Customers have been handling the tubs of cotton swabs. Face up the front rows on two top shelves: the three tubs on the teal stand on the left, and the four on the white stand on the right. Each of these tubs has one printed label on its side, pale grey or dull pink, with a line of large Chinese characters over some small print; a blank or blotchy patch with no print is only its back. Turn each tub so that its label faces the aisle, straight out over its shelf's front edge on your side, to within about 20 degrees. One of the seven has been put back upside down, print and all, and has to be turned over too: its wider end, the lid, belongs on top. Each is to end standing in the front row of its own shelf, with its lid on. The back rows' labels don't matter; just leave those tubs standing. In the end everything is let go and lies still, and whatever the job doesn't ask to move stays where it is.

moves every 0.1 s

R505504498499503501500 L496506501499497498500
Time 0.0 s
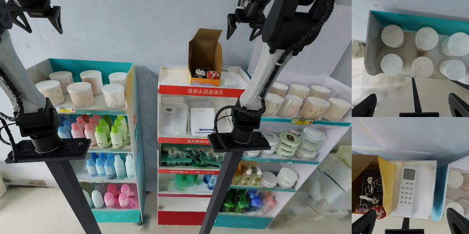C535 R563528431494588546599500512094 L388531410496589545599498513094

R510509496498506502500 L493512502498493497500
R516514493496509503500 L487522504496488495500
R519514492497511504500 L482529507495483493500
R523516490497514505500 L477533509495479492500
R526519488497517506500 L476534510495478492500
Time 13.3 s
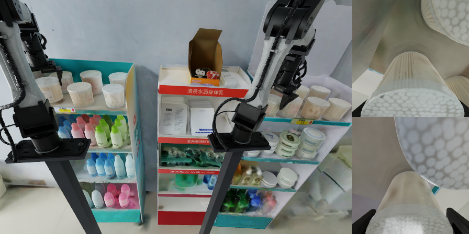C535 R609587410497600497539498408093 L369585413499600503583500556088

R504499502
R504499502
R504496502502501498500
R504493502503500497500
R503493502503513497500
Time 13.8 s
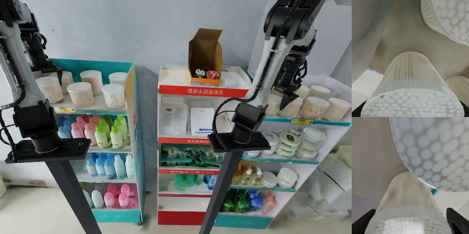C535 R609587410497600497537498407093 L369585413499600503583500556088

R503493502502525497500
R502494502502544497500
R502493502502559496500
R502494502502570496500 L502509500497501498500
R502494502502575496500 L505517501494502497500
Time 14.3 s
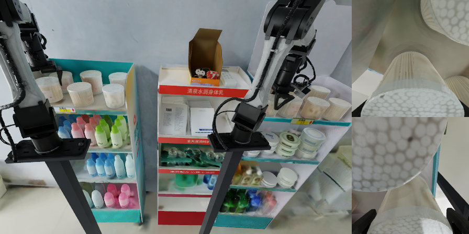C535 R609587410496600496490496401093 L369585413499600503583500555088

R502494502502564496500 L505519501493502497500
R502494502502552497500 L504519501493501497500
R502493502502533497495 L502512501496501498514
R502493502502520497495 L500506501497500499506
R503493502503510497491 L500505502
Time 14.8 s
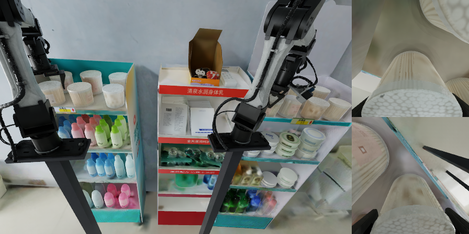C535 R609587410496600496435495424088 L370589413501600498584500554093

R502494502503505497491 L500505501
R502494502503503497491 L500505502
R502494502503502497491 L500504502
R502494502502501497491 L500502501
R502495502502500498491
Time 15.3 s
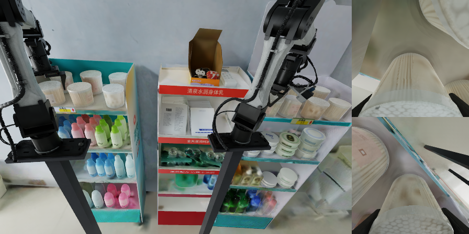C535 R610586410497600498432496427079 L370590414502600497584500554093

R501497502501499498495
R501499501501499499495
R501492501503499497495 L500491499502500501500
R500486500505499495506 L500483498505500503500
R500488500504489496500 L500468498509500505500
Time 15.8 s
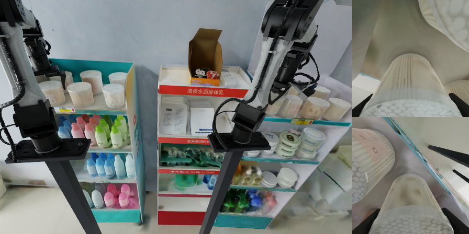C535 R610582411502600502432503426079 L370590414501600498584500554093

R499494499501480498500 L500454498514500508500
R498503498498476500500 L501451498515500508500
R498506498496462500500 L514457493511497505500
R498506498496449499500 L528468489506495500500
R498506498496452500500 L529479488502495498500
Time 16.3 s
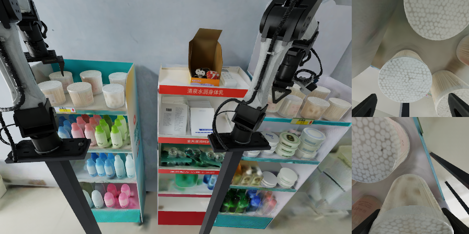C535 R611580411504600504462505408079 L373574415494599513584498554093

R498506498496451500500 L535487486501496497500
R498506498496452500500 L539494484502497497500
R498506498496449499500 L546498483502499497500
R498506498496460500500 L536498485502499498500
R498506498497467500500 L531500488503499498500
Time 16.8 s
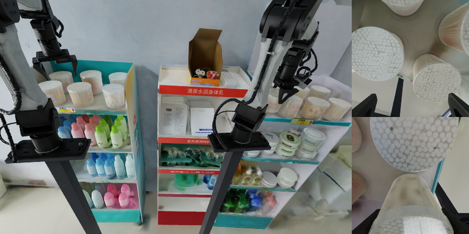C535 R611580411504600504513504401079 L388572412497599513585496552093

R498506498497475501500 L528504489503499498500
R498506498497479501500 L529506489503500498500
R498506498497483501500 L526503493504500499500
R498506498497485501500 L520501496505499499500
R498506498497489501500 L512500499506498500500
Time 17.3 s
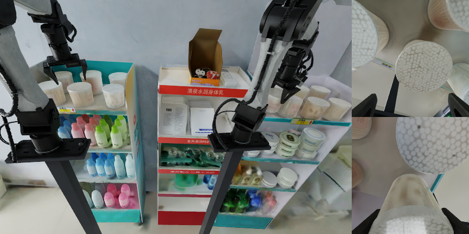C535 R611580411504600504532503405079 L399575408499599510587496549093

R498506498498492501500 L509501499506497500500
R498506498498494502500 L507501499506498500500
R498506498498495502500 L508501500506499500500
R498506498498496502500 L507501500505499500500
R498506498498497502500 L507501500505499500500
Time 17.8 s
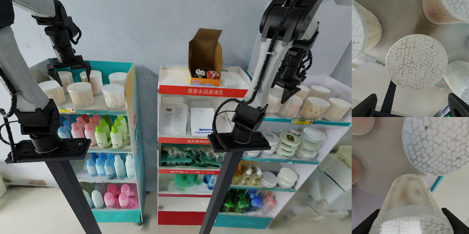C535 R611580411504600504537502407079 L402576408499599511587495548093

R498506498498499502500 L507502500505499500500
R498505498 L506502500506499500500
R498505498 L503500500506498500500
R498504498 L500498501506498500500
R498502499 L499497502506498500500
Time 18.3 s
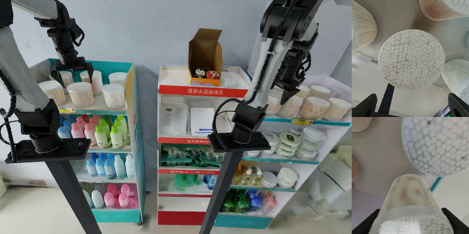C535 R610582410503600503538502408079 L404577407500599511588495548093

L499497501505498500500
L499497501505498500500
L499498501504499500500
hold
hold
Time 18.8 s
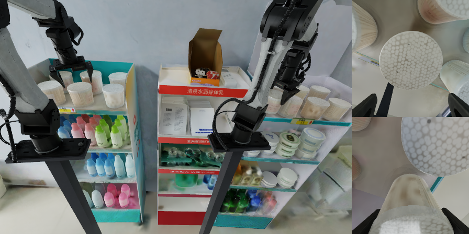C535 R610582410503600503538502408079 L404577407499599515587493549093

hold
hold
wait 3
L504508498496501500500
L508516496492502500500
L508526494488502500500
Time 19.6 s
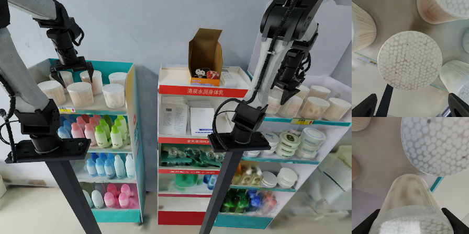C535 R610582410503600503538502408079 L405578407500599514587494548093

L508534493484502499500
L503533497484500499500
L499528503486499499500
L494517512492497500500
L489507521496496500500
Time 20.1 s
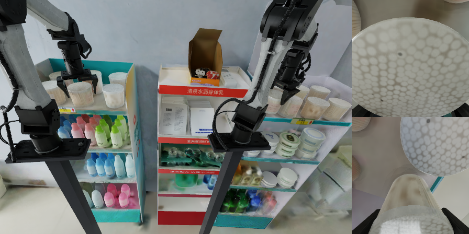C535 R610582410503600503538502407079 L406589407500600497588501548093

L486500528500495500500
L483499529501494500500
R502507500498500502500 L486501522500495500500
R504514501496500504500 L490502516499497500500
R504514501496500504500 L493502511
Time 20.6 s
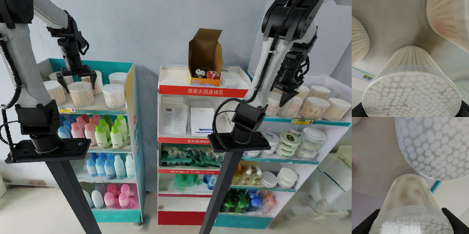C535 R610585410499600499538499407079 L402588415500600500585500553093

R505509502497500502500 L495502508
R506500504500500499516 L496503506498499500495
R507498504501500499516 L497503504498499500495
R506498504501500498510 L497503504498499500491
R506497503 L497503504498499500491
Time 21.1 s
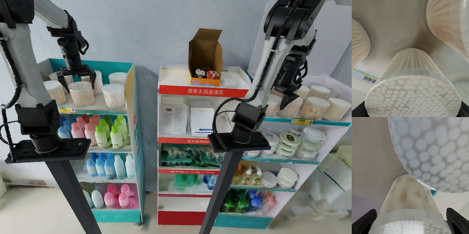C535 R610587410497600497538498407093 L401588416500600500584500554090

R506497503 L497503504498499500495
R506497503 L497503504498499500495
R506489503504500496500 L498496502501499500495
R504482502506500493500 L499489501504500500506
R503468501510500489500 L499490501505517501500
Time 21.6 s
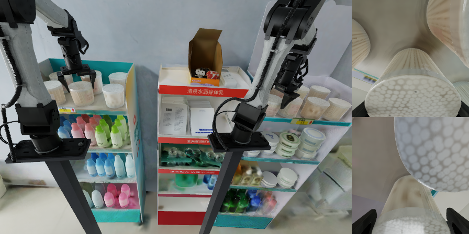C535 R610586410498600498538499407093 L401588416501600499584500554090

R503454501514500485500 L499490501505535501500
R502458500513500486500 L499490501505538502500
R506465498508507492500 L500490499504553502500
R511471497503513499500 L500490498503565502500
R523480498501520503500 L500490498503577502500
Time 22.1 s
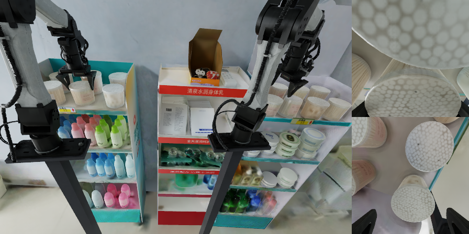C535 R614570411512599512532507405093 L401588417501600500600499503090

R531489498500523504500 L500490498503582503500
R533502497499524506500 L500490498503579503500
R534506497499525507500 L500490498503575503500
R537503499500525505500 L500490498503554502500
R540501501501525504500 L500490498503534502500
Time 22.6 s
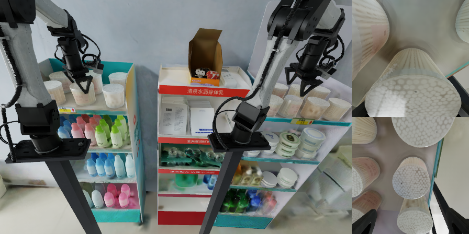C535 R630569411510599507501507400093 L400588417501600500571499430090

R540502501501525504500 L499490498503519502500
R538504500500524505500 L499490498503511502500
R525505499500518504500 L499490498503507501500
R519507498499515504500 L499490498503505501500
R515507498499513504500 L499491498503503501500
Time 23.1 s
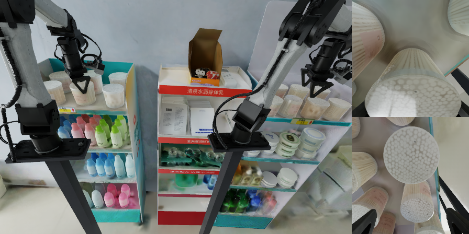C535 R643571412509599505477507403093 L400587417501600501563500422090

R518507499499512504500 L499493498
R516508498499511503500 L500497497
R511507497499509503500 L500501496
R507506497499508503500 L500503496
R507505497499507502500 L500503496
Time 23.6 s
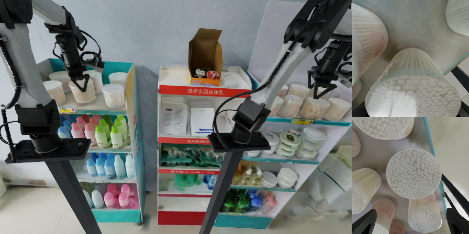C535 R650573413507600504465507407093 L400585417501600504561502421090

R507506497499506502500 L500502497
R507506497499506502500 L500501498
R507506497499505503500
R505505497499504502500
R502505497499503502500
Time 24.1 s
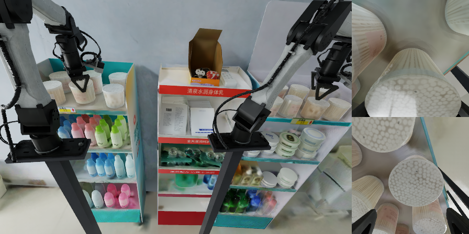C535 R654574413507600504460507409093 L400585417501600503561502421090

R499504497499502502500
R499504497
R499504497
R499504497
R499503498
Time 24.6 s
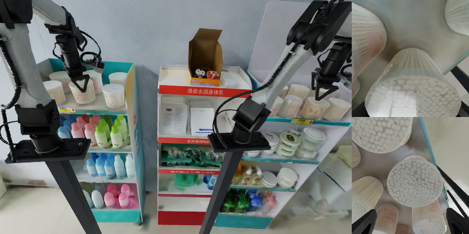C535 R654574412506600504459506409093 L400585417501600503561502421090

R499502499
hold
hold
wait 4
R498507501499499502500
R496515502497499504500
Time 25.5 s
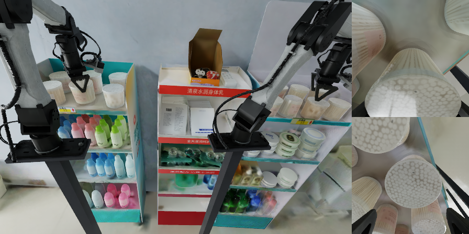C535 R653575412505600503458504409093 L400585417501600503562502421090

R497523502496499506500
R497529501496499507500
R505525497497501505500
R512520494498503503500
R518510492500504500500 L500500500500492500500
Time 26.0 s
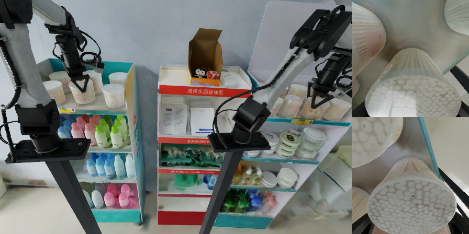C535 R655585411497600498457497410093 L400585417501600503562502422090

R520504490500505498500 L500500500500485500500
R514500493501503498500 L500505497498486500500
R508500497 L500509493496490500500
R503502499 L501510494496495500500
R502502500 L500510497496498500500
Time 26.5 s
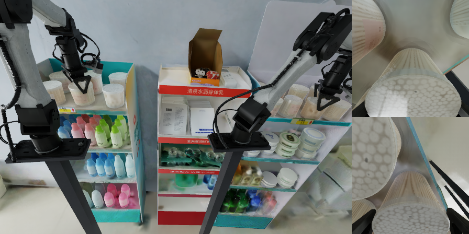C535 R659585409499600499453499412093 L401586415501600501571500430090

R502502500500500500495 L500508500497499500514
R501502500500500500495 L500507500
R500502500500500500491 L500507500
R500502499499500500491 L500507500
R500502499499500500491 L500507500
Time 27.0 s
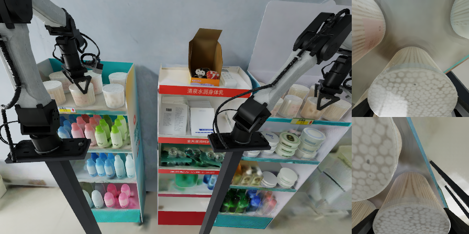C535 R659585409499600500453499412083 L400586415501600501572500430093

R500502500500500500491 L500507500
R501502500500500500491 L500506500
R501502500500500500495 L500504501
R501502500500500500495
R496491499499500501495 L500491502504500500500
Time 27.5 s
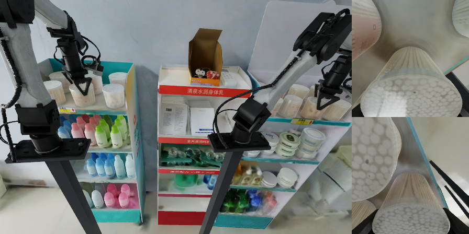C535 R659585409499600499453499412080 L400588414501600498572498430093

R491480498499500502506 L500482502507500500500
R490476498 L500467502513500501500
R489475499 L500453502519500502500
R490481499500483500500 L511449500521498496500
R491484500500465500500 L521455497519496490500
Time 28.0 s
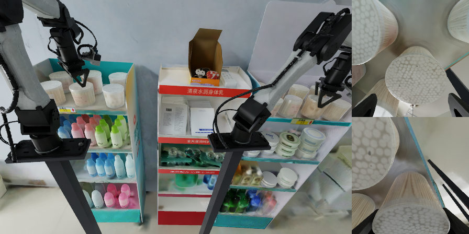C535 R658582408497600498458497409080 L401576416500599515573510432093

R493485500501451499500 L535475494514499486500
R494485500501444499500 L548490494512503483500
R494485500501442499500 L555496496512507483500
R494485500501439499500 L558497502516509483500
R494485500501441499500 L554495509519508484500
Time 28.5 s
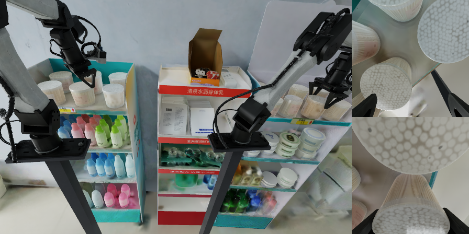C535 R658582408497600499518499402080 L414576410513597521572506431093

R494485500501445499500 L549495511519507485500
R494485500501456499500 L539492514517506487500
R494485500501454499500 L534491515516505488500
R494485500501452499500 L530491514516505489500
R494485501501451499500 L529492512515505489500
